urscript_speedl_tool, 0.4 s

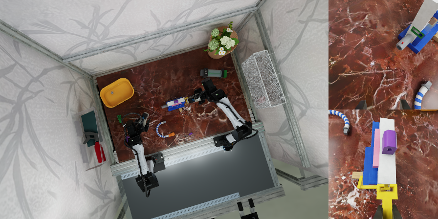R 179 1195 140, -69 72 -9, -31 -18 93, 10. L -124 1236 -1, 40 67 62, 88 -10 -47, 35. Camera 1378, 0 100 5, 100 0 0

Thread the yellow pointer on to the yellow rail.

speedl(in_tool([-0.010, -0.002, 0.016, 0.00, 0.00, -0.01]), a=5) # right
rq_move(244) # right
speedl(in_tool([0.000, 0.000, 0.000, 0.00, 0.00, 0.00]), a=5) # left
rq_move(156) # left
